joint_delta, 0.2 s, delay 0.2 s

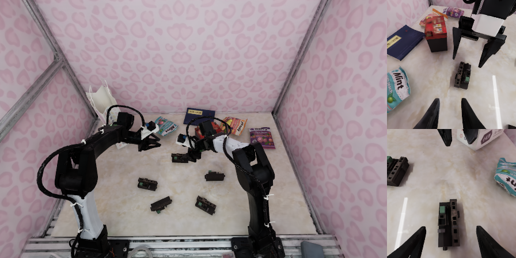R joints 23 119 82 -19 -41 -51, 409 -11 75, 12 77 -63, 99 -10 7, 73. L joints -7 114 85 -34 53 57, 431 116 129, 16 -82 -54, -98 -21 2, 32. Camera -121 -61 880, 65 0 -76, -1 -100 -1

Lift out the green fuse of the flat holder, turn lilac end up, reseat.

R494500499463475506501 L500500500500500500499
